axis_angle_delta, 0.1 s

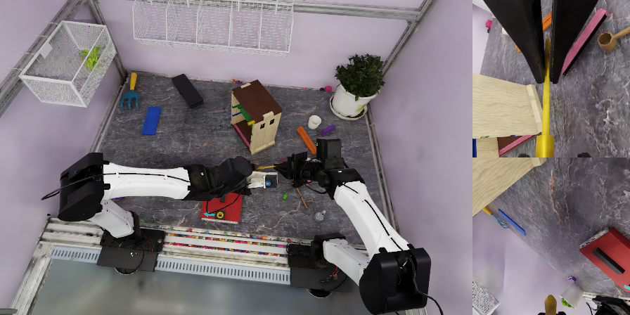R 243 -145 157, 36 72 -59, -75 -15 -64, 4. L 214 -74 167, 60 -57 -56, -74 -14 -66, 28. Camera -160 -30 888, 50 3 -87, 10 -100 2

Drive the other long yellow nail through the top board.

right position: 0.0 0.0 0.0; gripper: 0.0
left position: 0.5 -0.6 0.3; rotation: -0.77 0.59 -0.25 1.0; gripper: 2.9
